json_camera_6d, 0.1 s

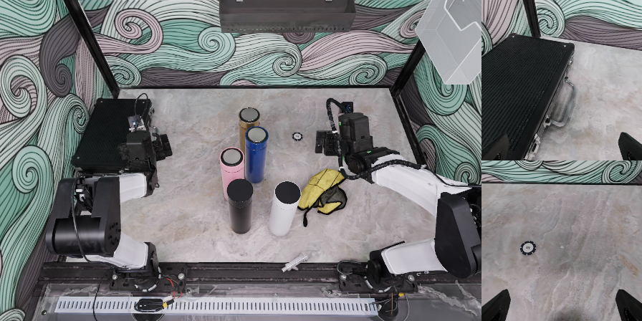R 285 -72 888, 4 -33 94, 100 -1 -4, 99. L -297 -60 925, -27 -47 84, 96 -24 17, 99. Camera 858, -1 -55 -83
{"right": {"position": [0.285, -0.072, 0.888], "rotation": [-0.020, -0.943, -0.333, 0.999, -0.005, -0.043], "gripper": 0.099}, "left": {"position": [-0.297, -0.060, 0.925], "rotation": [-0.123, -0.846, -0.518, 0.955, -0.242, 0.170], "gripper": 0.099}}

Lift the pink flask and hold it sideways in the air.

{"right": {"position": [0.241, -0.069, 0.833], "rotation": [-0.015, -0.982, -0.188, 0.998, -0.003, -0.061], "gripper": 0.099}, "left": {"position": [-0.297, -0.060, 0.925], "rotation": [-0.123, -0.846, -0.518, 0.955, -0.242, 0.170], "gripper": 0.099}}
